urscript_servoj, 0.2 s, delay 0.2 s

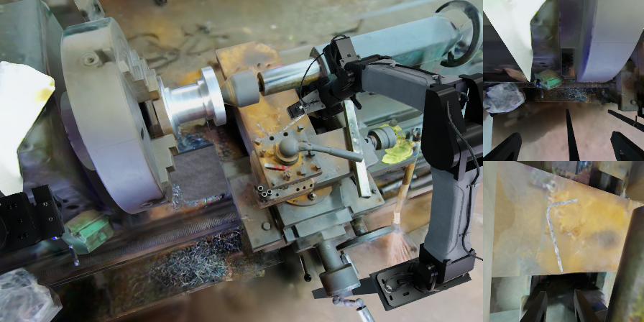R joints 3 128 92 -34 -14 -97, 494 -241 134, 31 27 -91, 92 16 36, 28. L joints 13 77 99 -84 7 11, 276 358 437, 47 -1 -88, 2 -100 2, 92. Camera 67 93 893, 39 -12 -91, -30 -95 0
servoj([0.0492, 2.2282, 1.6091, -0.6016, -0.2464, -1.7013]) # right
rq_move(177) # right
servoj([0.2356, 1.3396, 1.7279, -1.4665, 0.1269, 0.1843]) # left
rq_move(0) # left

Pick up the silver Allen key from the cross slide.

servoj([0.0592, 2.3484, 1.6246, -0.4896, -0.2392, -1.6769]) # right
rq_move(178) # right
